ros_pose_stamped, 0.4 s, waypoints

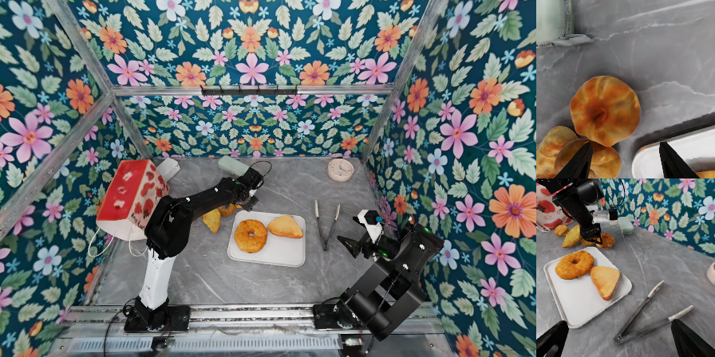R 216 -320 214, 66 67 -35, 71 -71 -1, 92. L 432 40 68, 47 3 -88, -53 -79 -31, 61. Camera -115 -55 884, 63 -1 -77, -1 -100 0
right_pose: {position: {x: 0.2160, y: -0.3198, z: 0.2143}, orientation: {x: -0.758, y: -0.313, z: -0.527, w: 0.222}}
right_gripper: {position: 0.0918}
left_pose: {position: {x: 0.4323, y: 0.0402, z: 0.0682}, orientation: {x: -0.919, y: 0.313, z: -0.222, w: 0.092}}
left_gripper: {position: 0.0605}

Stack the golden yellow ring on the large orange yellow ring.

right_pose: {position: {x: 0.2160, y: -0.3202, z: 0.2141}, orientation: {x: -0.758, y: -0.316, z: -0.527, w: 0.218}}
right_gripper: {position: 0.0916}
left_pose: {position: {x: 0.4509, y: 0.0403, z: 0.0295}, orientation: {x: -0.921, y: 0.314, z: -0.210, w: 0.092}}
left_gripper: {position: 0.0603}
